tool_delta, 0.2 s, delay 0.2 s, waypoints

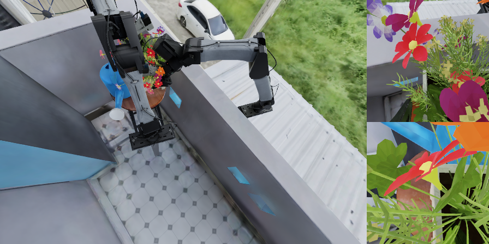R -64 553 393, -62 77 -13, -35 -13 93, 48. L -93 506 548, 73 66 18, 35 -14 -92, 47. Camera 672, 14 93 34, 99 -15 0

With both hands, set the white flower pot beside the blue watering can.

R493498429495512472501 L552500513503468510501
